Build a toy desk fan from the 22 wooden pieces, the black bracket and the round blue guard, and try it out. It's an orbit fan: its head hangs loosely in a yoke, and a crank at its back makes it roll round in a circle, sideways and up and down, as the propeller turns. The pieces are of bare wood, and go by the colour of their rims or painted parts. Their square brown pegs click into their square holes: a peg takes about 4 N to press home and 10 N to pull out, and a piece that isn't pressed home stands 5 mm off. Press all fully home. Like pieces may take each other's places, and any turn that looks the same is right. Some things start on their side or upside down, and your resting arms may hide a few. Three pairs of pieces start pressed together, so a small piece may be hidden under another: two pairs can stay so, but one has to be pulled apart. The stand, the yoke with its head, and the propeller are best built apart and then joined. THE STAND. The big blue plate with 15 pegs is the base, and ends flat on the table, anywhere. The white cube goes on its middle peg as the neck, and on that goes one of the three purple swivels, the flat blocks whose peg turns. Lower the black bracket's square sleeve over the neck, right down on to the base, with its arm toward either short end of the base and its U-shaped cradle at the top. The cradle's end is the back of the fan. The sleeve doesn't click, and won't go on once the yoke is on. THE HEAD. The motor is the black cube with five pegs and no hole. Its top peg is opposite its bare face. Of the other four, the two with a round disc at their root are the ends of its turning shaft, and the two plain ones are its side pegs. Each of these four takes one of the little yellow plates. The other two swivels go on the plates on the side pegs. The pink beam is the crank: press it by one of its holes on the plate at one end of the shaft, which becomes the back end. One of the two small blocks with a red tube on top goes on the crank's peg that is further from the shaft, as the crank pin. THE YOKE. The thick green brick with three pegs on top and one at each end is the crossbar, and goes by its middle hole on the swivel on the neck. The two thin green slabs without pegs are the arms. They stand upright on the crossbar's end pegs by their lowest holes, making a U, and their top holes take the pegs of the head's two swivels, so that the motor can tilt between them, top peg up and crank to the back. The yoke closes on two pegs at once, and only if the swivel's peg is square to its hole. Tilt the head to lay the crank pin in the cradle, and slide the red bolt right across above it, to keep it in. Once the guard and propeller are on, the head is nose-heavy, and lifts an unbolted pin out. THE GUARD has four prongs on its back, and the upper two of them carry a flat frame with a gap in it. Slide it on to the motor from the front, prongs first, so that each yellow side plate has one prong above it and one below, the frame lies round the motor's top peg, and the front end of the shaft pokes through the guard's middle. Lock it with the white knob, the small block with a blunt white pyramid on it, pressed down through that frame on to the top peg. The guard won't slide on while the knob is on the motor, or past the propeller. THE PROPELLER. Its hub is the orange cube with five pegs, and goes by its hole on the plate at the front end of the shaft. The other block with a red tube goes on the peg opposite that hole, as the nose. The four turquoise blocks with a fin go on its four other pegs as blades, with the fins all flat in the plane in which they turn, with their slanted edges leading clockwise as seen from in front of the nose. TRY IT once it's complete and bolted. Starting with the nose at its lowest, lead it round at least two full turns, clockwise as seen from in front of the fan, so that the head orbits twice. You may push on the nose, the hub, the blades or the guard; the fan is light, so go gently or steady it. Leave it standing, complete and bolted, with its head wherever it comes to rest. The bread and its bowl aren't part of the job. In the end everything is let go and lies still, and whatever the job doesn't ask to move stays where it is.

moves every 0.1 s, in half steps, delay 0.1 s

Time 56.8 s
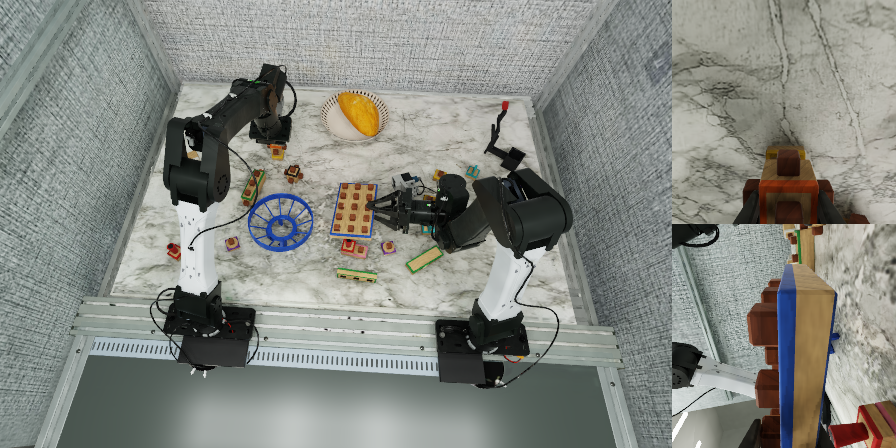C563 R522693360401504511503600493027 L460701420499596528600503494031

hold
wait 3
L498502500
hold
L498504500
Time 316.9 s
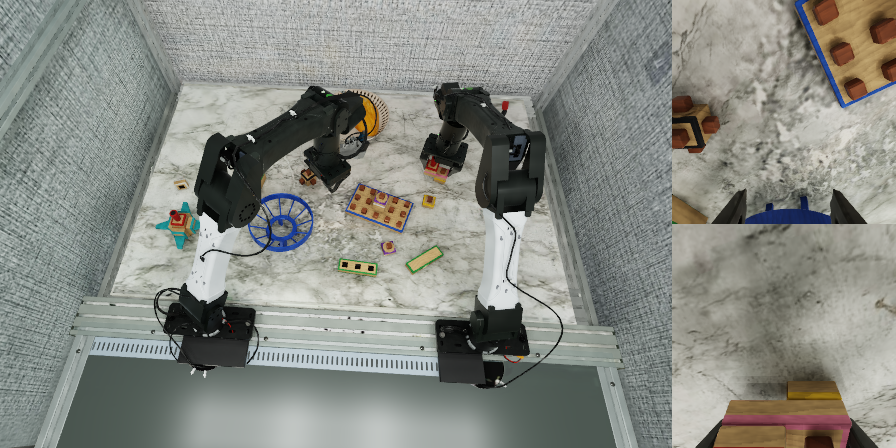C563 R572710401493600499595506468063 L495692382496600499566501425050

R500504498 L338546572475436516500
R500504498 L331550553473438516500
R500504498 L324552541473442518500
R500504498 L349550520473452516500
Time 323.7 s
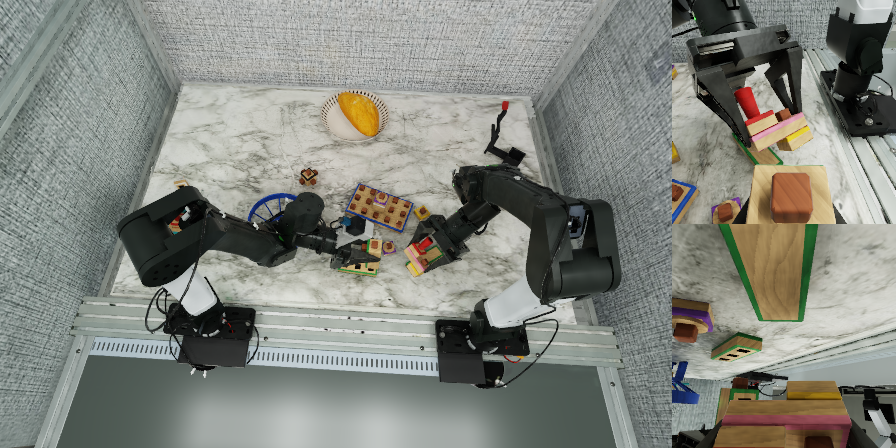C563 R549696329433569472549512413063 L523684329596526488488498401031

L500514500
L500514500
L500512500
L500508500
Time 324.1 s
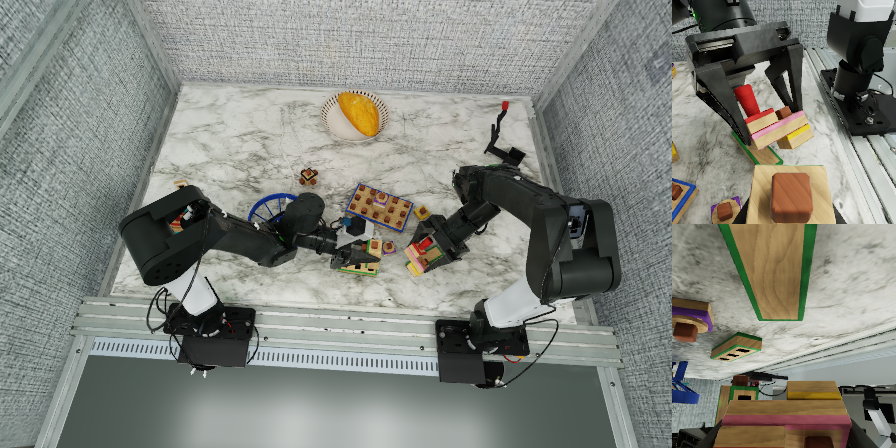C563 R549696329433569472549512413063 L523685329596527488489497401031

hold
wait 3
L498510502498502504490
L498518504498502506490
L498522504499504508490
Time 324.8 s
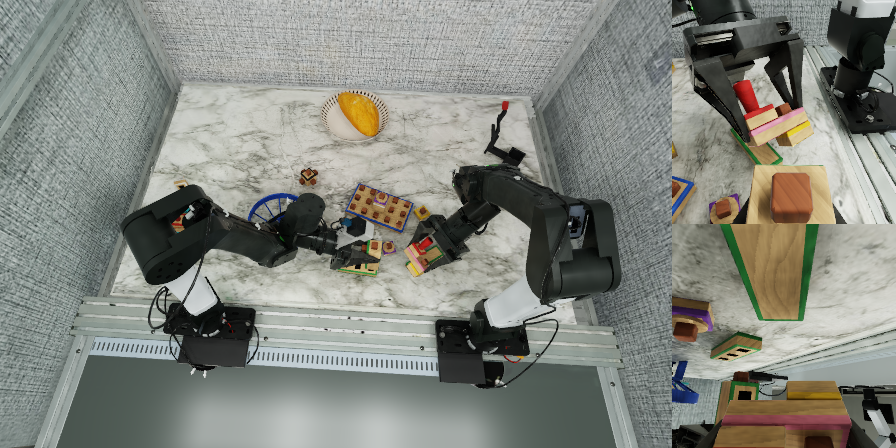C563 R549696329433569472549513414063 L523687329595528488488496401031

L498518504499506508490
L500512504500504504490
L500508506
L500508504
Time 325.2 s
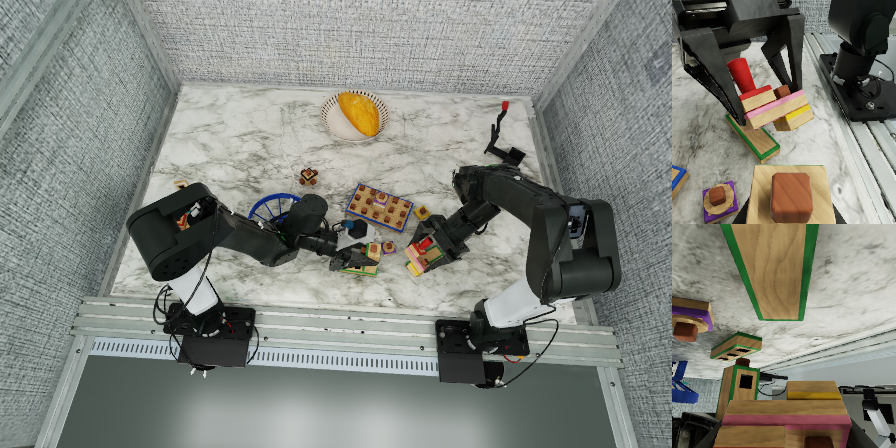C563 R549696329433569472549513414063 L522691329594532487488494401031

L502504504
L502498504504504496490
L502496504504502496490
L500498504
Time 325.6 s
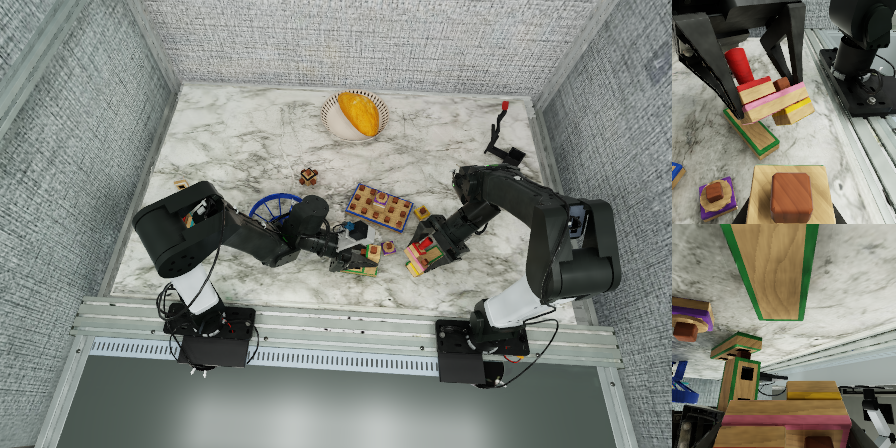C563 R549696329433569472549513414063 L523692329594533486487494401031

L500498504
L500498504
L498498502
hold
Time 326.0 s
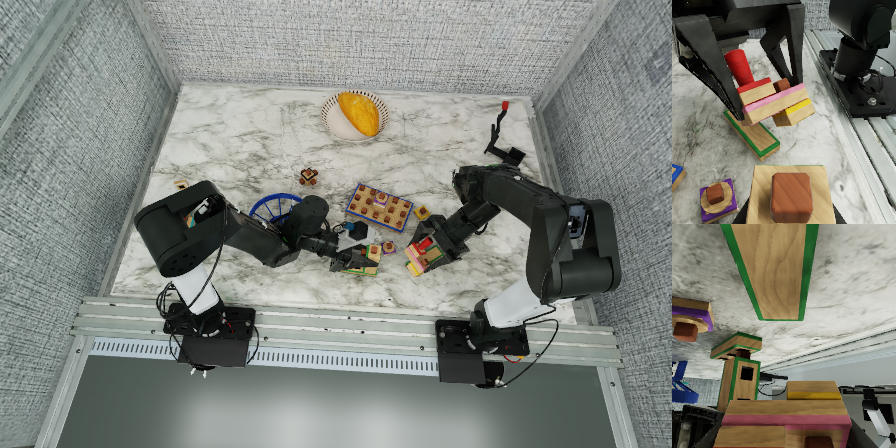C563 R549696329433569472549513414063 L523692329594532486487495401031

hold
hold
hold
hold
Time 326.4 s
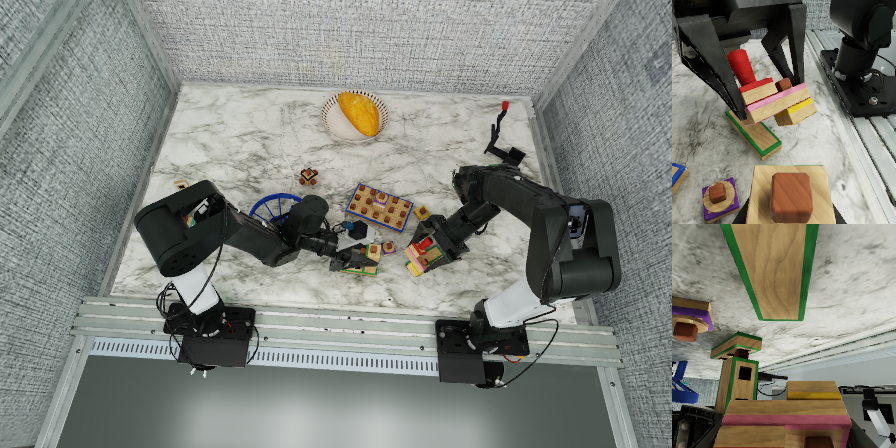C563 R549696329433569472549513414063 L523692329594532486487495401031

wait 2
L502498498
L502500498
L502502500
L500504500
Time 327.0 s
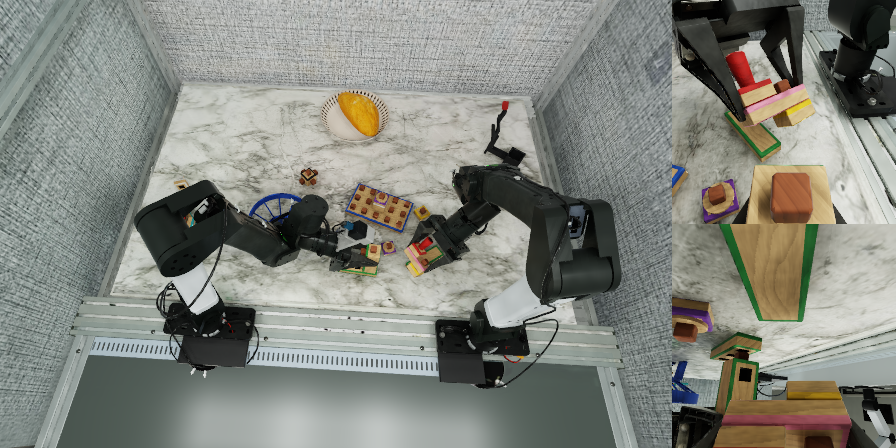C563 R549696329433569472549513414063 L523692329594531486487496401031

L500506500
L502506496
L502506494498502500490
L502506494
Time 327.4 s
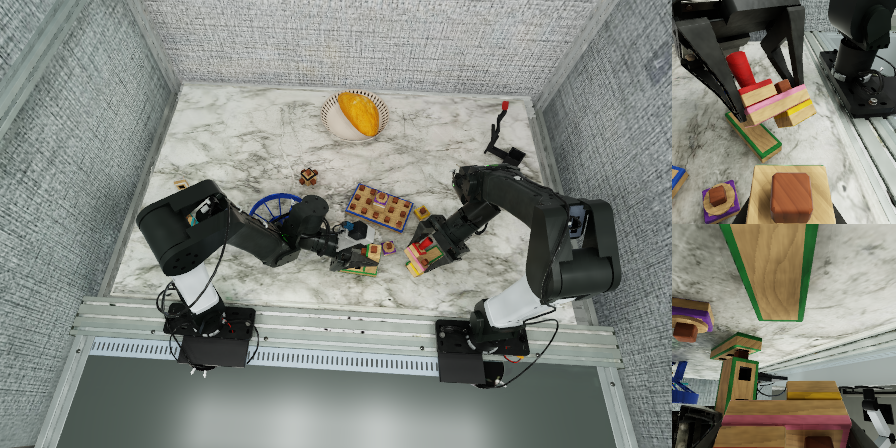C563 R549696329433569472549513414063 L523692329594531486486496401031

L499506492
L500506494
L500506494
L500506494
L500506494
L500506494
L498506496
L498506498
L498506498
L498506498
L498506498
L498506498
L498506498
L498506498
L498506498
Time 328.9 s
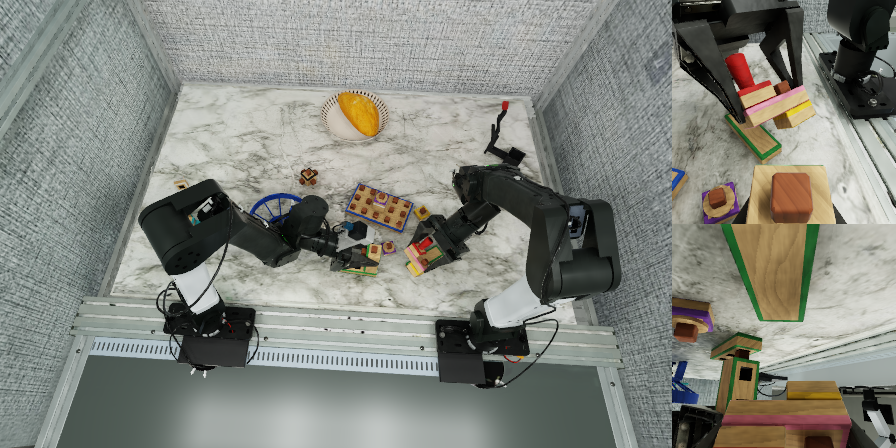C563 R549696329433569472549513414063 L523692329594530486486497401031

L498506498
L498506498
L498506498
L498506498
L498506498
L498506498
L498506498
L498504498
L498506498
L498498498
L496492498
L496492498
L496492498
L498496498
L498498500
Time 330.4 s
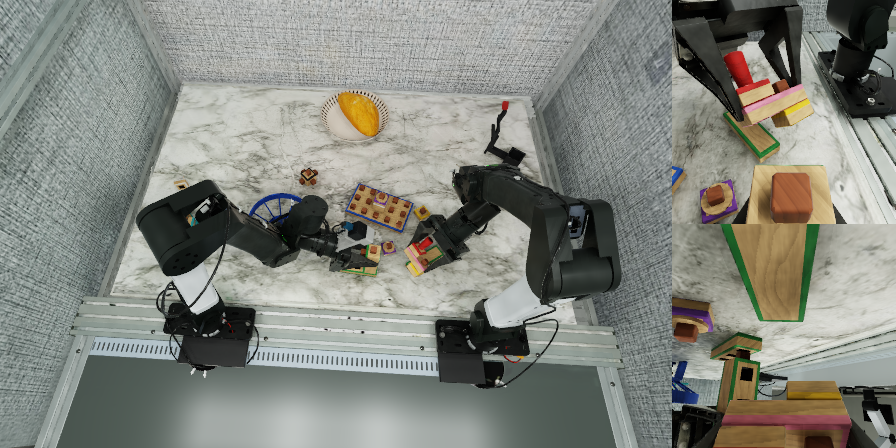C563 R549696329433569472549513414063 L523692329594531485486496401031

hold
L498500500
L498502500
L498504500
L498504500
L498506500
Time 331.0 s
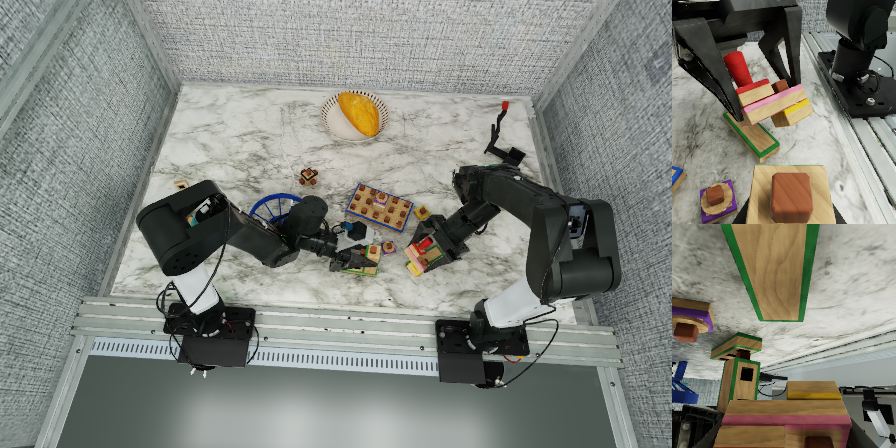C563 R549696329433569472549513414063 L522692329594531486486496401031

L500508500
L500510500
L500508502
L498510502
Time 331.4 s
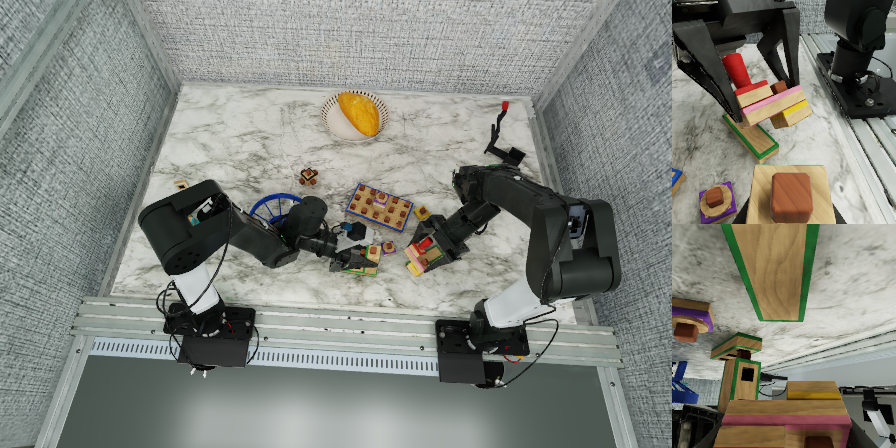C563 R549696330433569472549513414063 L523692329594530485485496401031

L498510502
L498510502
L498510502
L498510502
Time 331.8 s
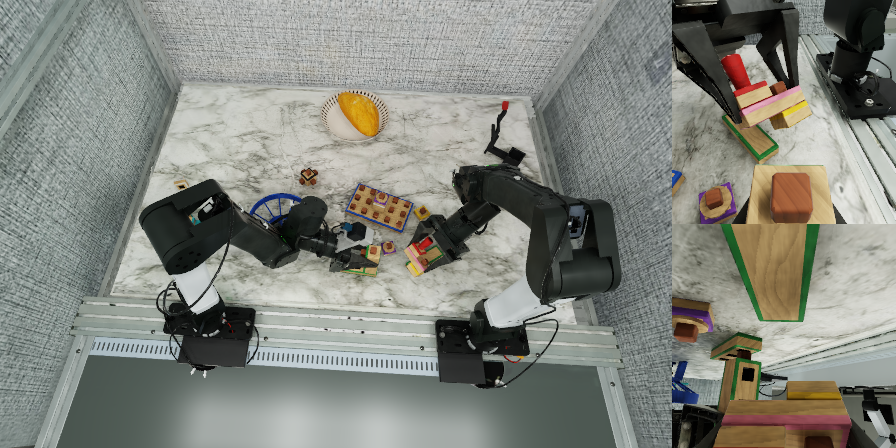C563 R549696330433569472549513414063 L523692328594529485485496401031

L498510502
L498510502
L494502506
L493494510
L495494508
L496494504
L498496506
L498498506
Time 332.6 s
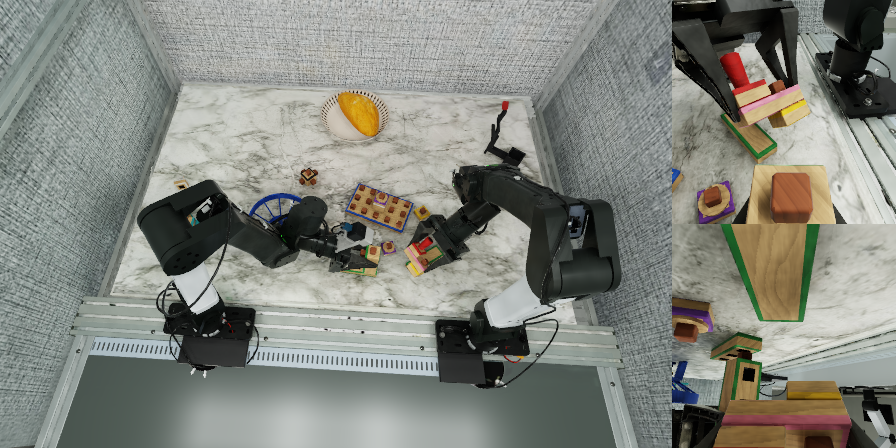C563 R549696330433569472549513414063 L522692328594530485485496401031

L498500506
L498502506
L498502506
L498504506
L498506506
L498508506
L496510506
L496510506
L497510508
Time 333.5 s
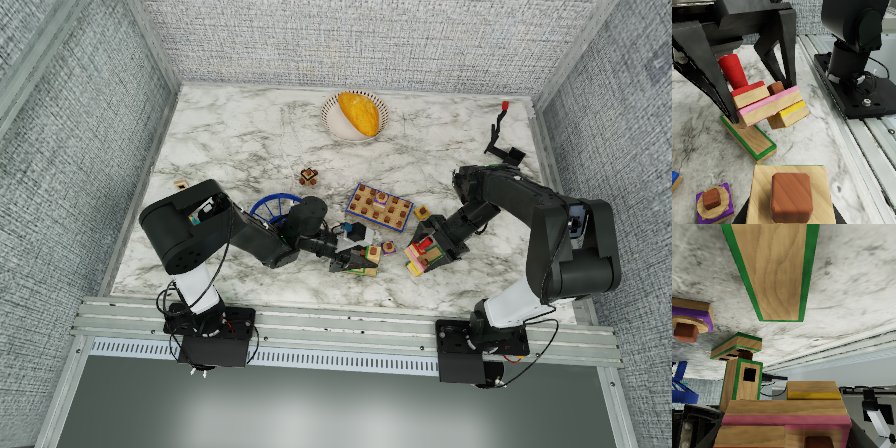C563 R549696330433569472549513414063 L523692328594529484484496401031

L497510508
L497510508
L497510508
L497510508
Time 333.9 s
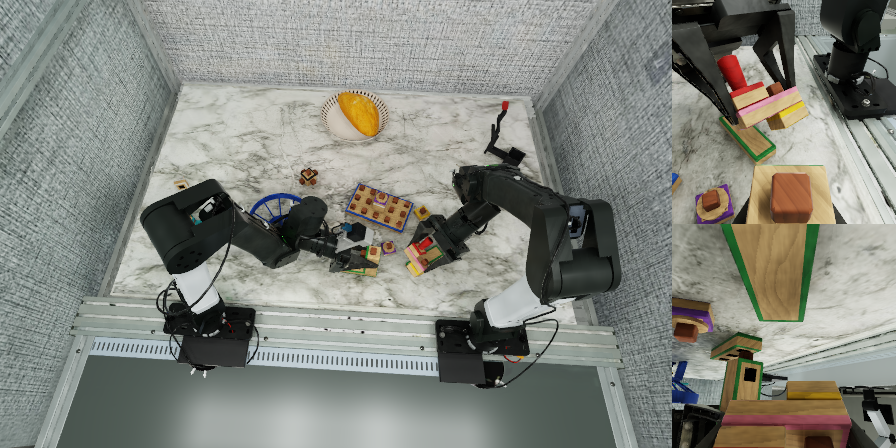C563 R549696330433569472549513414063 L523692328594529484484496401031

L497510508
L497510508
L497510508
L495504512500496504490
L493496514500496504490
L493496514500496504490
L493498514500496504490
L495500514
L495500514
L495502514
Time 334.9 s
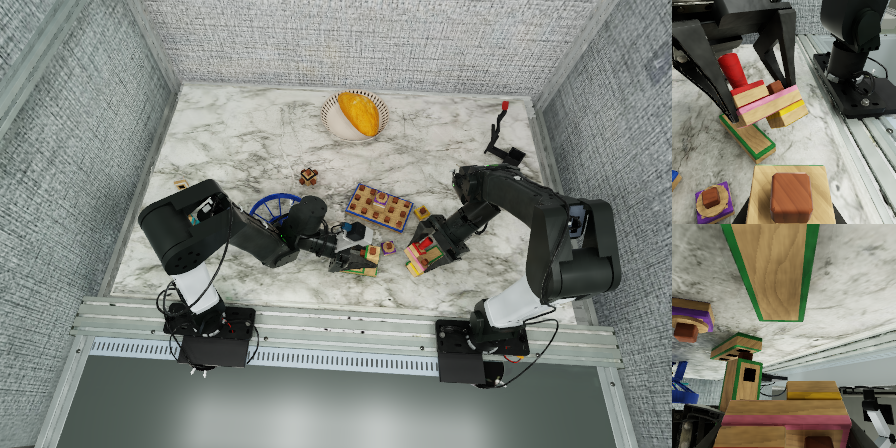C563 R549696330433569472549513414063 L522692328594529483484495401031

L497506514
L497506514
L497506514
L497508514
L497510514
L497512514
L497514514502494504490
L497512514502494504490
L495512512502494504490
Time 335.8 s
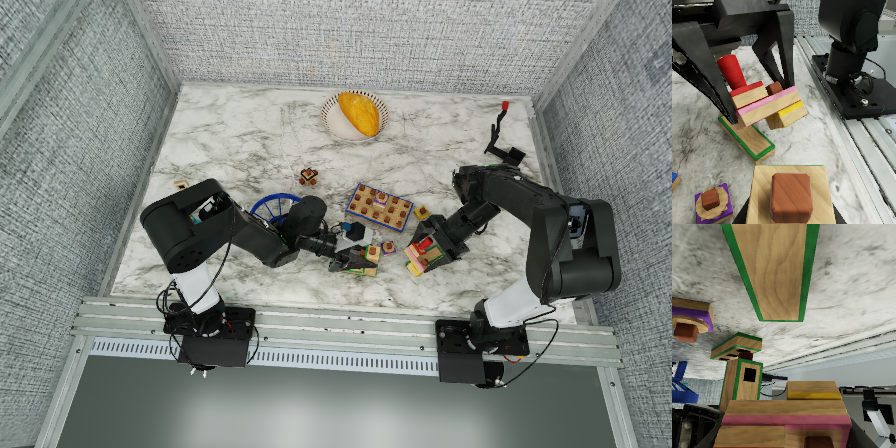C563 R549696330433569472549513414063 L522692328594528483483496402031

L495514512502494504490
L495512512502494504490
L495512512500494504490
L495512514500494506490
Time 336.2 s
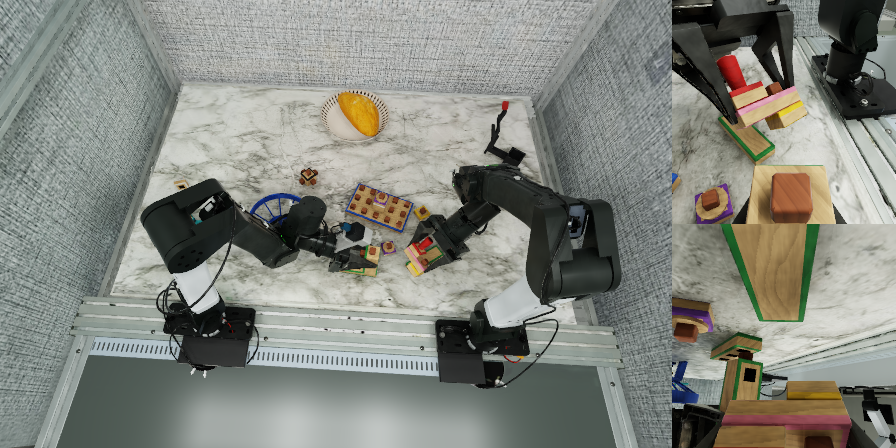C563 R549696330433569472549513414063 L522692328594528483483496402031

L495514514500494506490
L495514512500494506490
L499506510500496504490
L500498504500496504490
L502496504500496504490
L502494504500496504490
L503494508500494504490
L503494508
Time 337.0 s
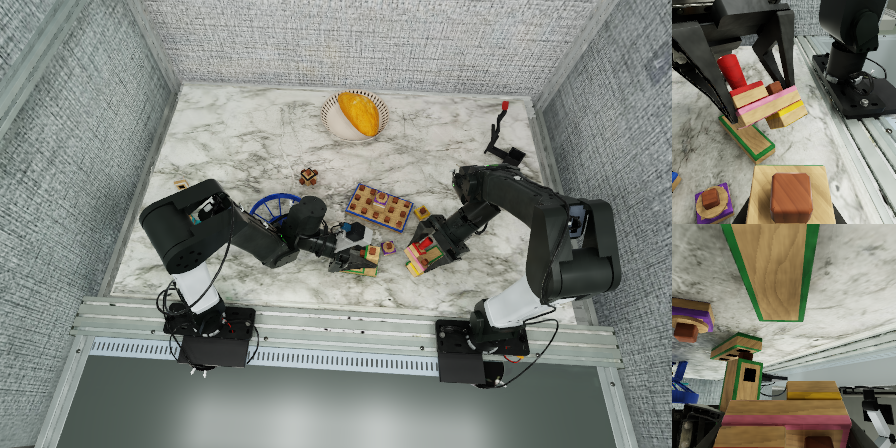C563 R549696330433569472549513414063 L522692328594529483484496401031

L503494510
L501494510
L501494510
L503494508
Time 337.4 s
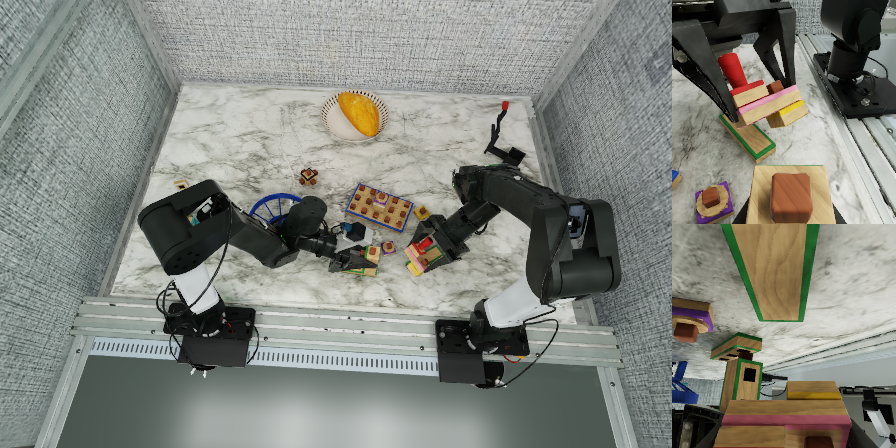C563 R549696330433569472549513414063 L522692328594530484484495401031

L503494508
L503494508
L502494506
L502494504
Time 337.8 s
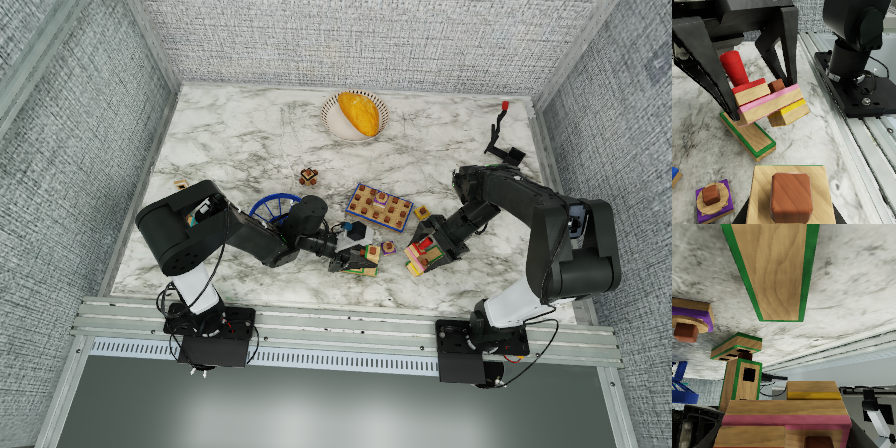C563 R549696330433569472549513414063 L522692328594531484485494401031

L502494504
L502496504
L502500502504502496490
hold
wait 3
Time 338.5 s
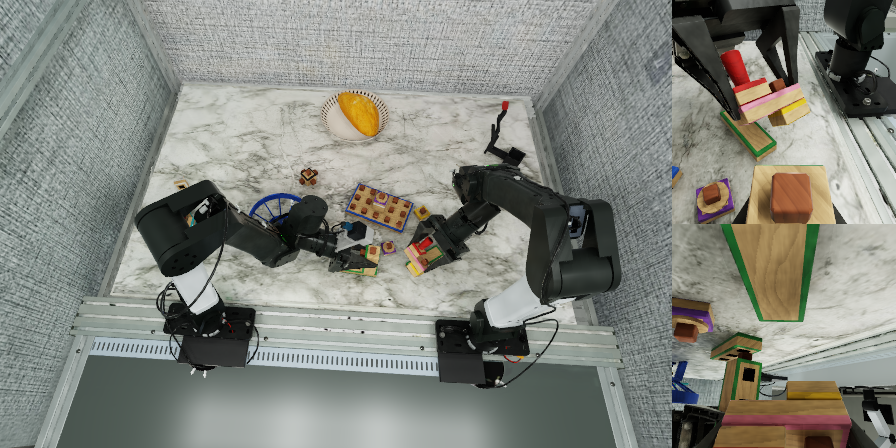C563 R549696330433569472549513414063 L522692328594531484485495401031

hold
hold
hold
hold
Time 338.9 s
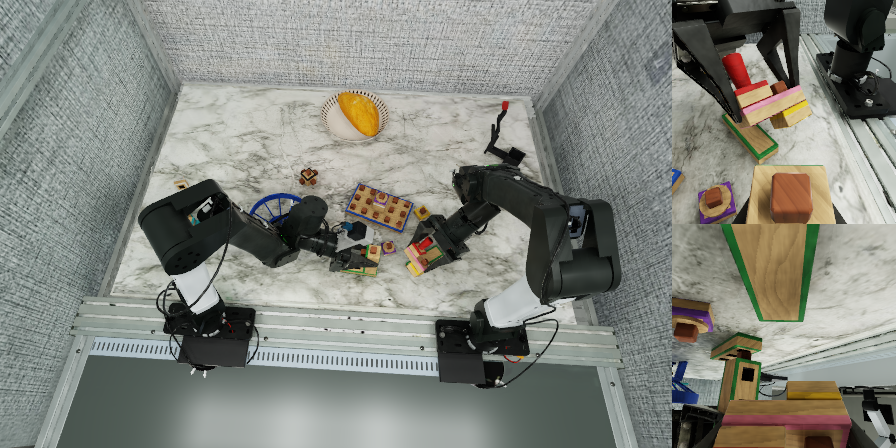C563 R549696330433569472549513414063 L523692329594530485485496401031

hold
L498500504500500502490
L499498508500498504490
L499498508
L499500508
